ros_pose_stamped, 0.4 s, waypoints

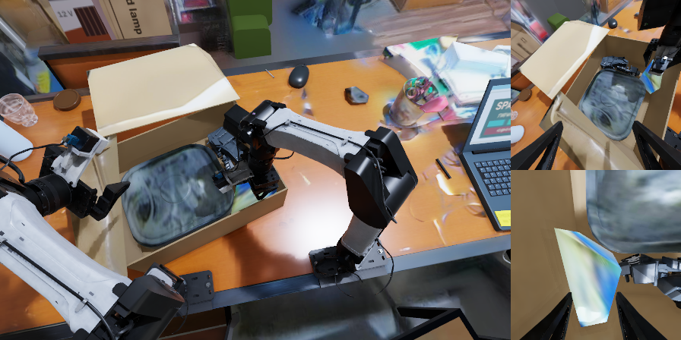R 210 -18 95, -21 14 -97, 96 22 -18, 61. L 217 278 290, 60 -41 -69, -69 -69 -19, 94. Camera -60 32 783, 42 -8 -90, -18 -98 0
right_pose: {position: {x: 0.2103, y: -0.0182, z: 0.0947}, orientation: {x: -0.624, y: -0.771, z: 0.011, w: 0.128}}
right_gripper: {position: 0.0608}
left_pose: {position: {x: 0.2175, y: 0.2782, z: 0.2900}, orientation: {x: 0.835, y: -0.385, z: 0.388, w: 0.067}}
left_gripper: {position: 0.0936}

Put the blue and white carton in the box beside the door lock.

right_pose: {position: {x: 0.2335, y: -0.0195, z: 0.1931}, orientation: {x: -0.646, y: -0.753, z: -0.019, w: 0.119}}
right_gripper: {position: 0.0711}
left_pose: {position: {x: 0.2171, y: 0.2780, z: 0.2900}, orientation: {x: 0.837, y: -0.383, z: 0.385, w: 0.068}}
left_gripper: {position: 0.0946}
